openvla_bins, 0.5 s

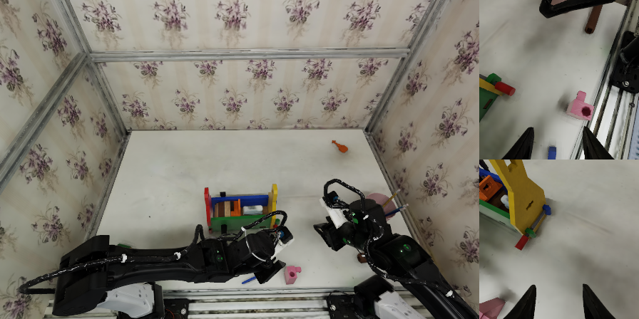R 251 193 782, -38 -2 92, 85 -40 34, 46. L 105 277 741, 66 20 72, 48 63 -61, 49. Camera 875, 0 -64 -77

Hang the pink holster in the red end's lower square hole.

127 128 128 128 126 127 127 116 156 137 141 161 153 136
